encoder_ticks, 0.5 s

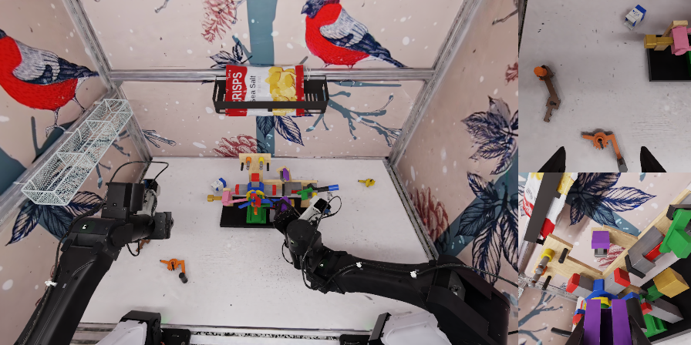R joints 55 80 36 33 42 63, 319 -57 210, 97 19 -14, -1 -57 -82, 30. L joints -3 53 59 -58 -2 -3, 248 294 218, 61 0 -79, 0 -100 0, 60. Camera -120 -6 802, 70 4 -72, 3 -100 -2
2669,2957,2462,2419,2531,2768,30,2015,2654,2723,1386,2025,2013,60

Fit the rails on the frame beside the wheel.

2594,3045,2536,2448,2439,2743,19,2015,2654,2723,1386,2025,2013,60
